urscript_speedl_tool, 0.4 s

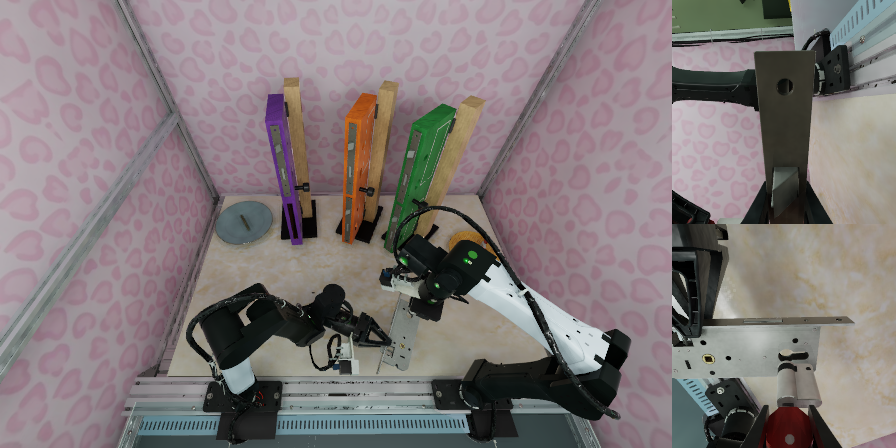R 203 668 277, -7 99 10, 39 -7 92, 26. L 128 756 215, 92 14 -38, -11 99 9, 20. Camera 883, 0 78 63, 100 0 0

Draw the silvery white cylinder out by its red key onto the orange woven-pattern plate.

speedl(in_tool([-0.006, -0.013, 0.023, -0.09, -0.11, -0.06]), a=5) # right
rq_move(255) # right
speedl(in_tool([-0.020, -0.036, 0.007, -0.02, -0.03, -0.03]), a=5) # left
rq_move(255) # left
